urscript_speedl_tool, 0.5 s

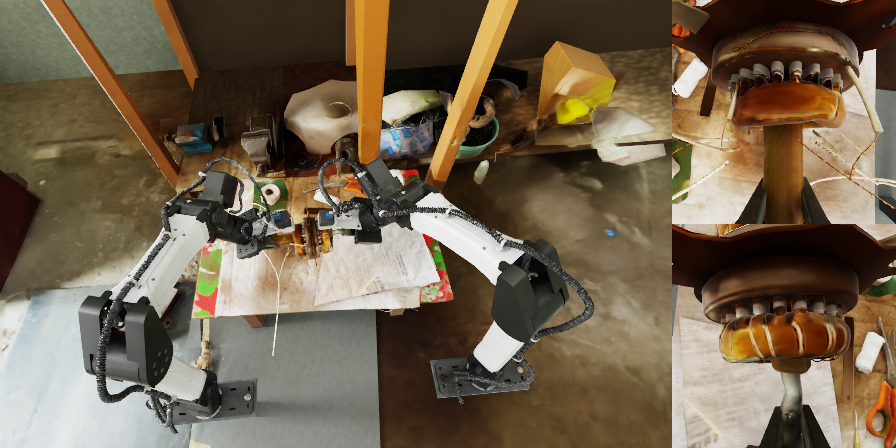R 6 752 413, -53 83 15, -9 -23 97, 13. L -165 757 389, 56 81 17, 14 11 -98, 20. Camera 904, -2 87 50, 100 3 0

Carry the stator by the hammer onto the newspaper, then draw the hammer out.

speedl(in_tool([-0.123, -0.006, -0.067, 0.01, -0.01, 0.01]), a=5) # right
rq_move(255) # right
speedl(in_tool([0.110, 0.011, 0.086, 0.01, 0.01, 0.00]), a=5) # left
rq_move(255) # left
